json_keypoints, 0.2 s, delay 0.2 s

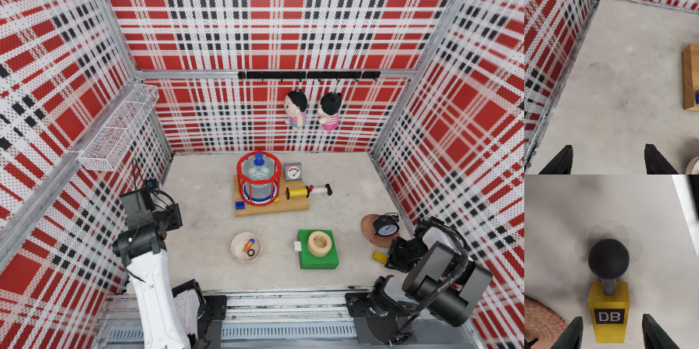R 136 -395 32, 9 12 -99, -84 54 -1, 50. L 214 379 257, 69 18 -70, 25 -97 0, 60. Camera -140 91 837, 66 -2 -75, -2 -100 1
{"right": {"points": [125.2, -410.1, 150.3, 165.2, -414.1, 31.9, 106.4, -376.1, 31.5]}, "left": {"points": [131.3, 356.9, 341.6, 224.3, 339.8, 257.5, 203.9, 417.2, 257.4]}}

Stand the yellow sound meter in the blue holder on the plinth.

{"right": {"points": [128.9, -410.0, 138.0, 168.9, -413.6, 19.7, 110.5, -375.7, 19.3]}, "left": {"points": [131.3, 356.9, 341.6, 224.2, 340.0, 257.5, 203.9, 417.1, 257.4]}}
